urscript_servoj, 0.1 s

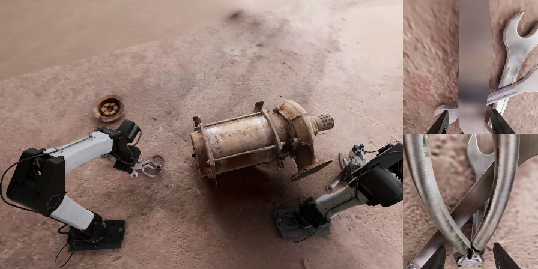R joints -63 94 52 -47 -3 -52, 129 -614 25, 6 0 -100, -20 -98 -2, 56. L joints -24 95 54 -48 0 -96, 247 271 26, 2 0 -100, 95 -32 1, 51. Camera -109 -7 864, 50 -2 -86, -6 -100 -1
servoj([-1.0996, 1.6390, 0.9124, -0.8243, -0.0516, -0.9046]) # right
rq_move(103) # right
servoj([-0.4172, 1.6549, 0.9363, -0.8391, -0.0032, -1.6681]) # left
rq_move(118) # left

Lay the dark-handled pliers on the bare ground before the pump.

servoj([-1.1004, 1.6325, 0.9109, -0.8194, -0.0603, -0.9093]) # right
servoj([-0.4148, 1.6549, 0.9368, -0.8369, -0.0040, -1.6701]) # left
rq_move(119) # left
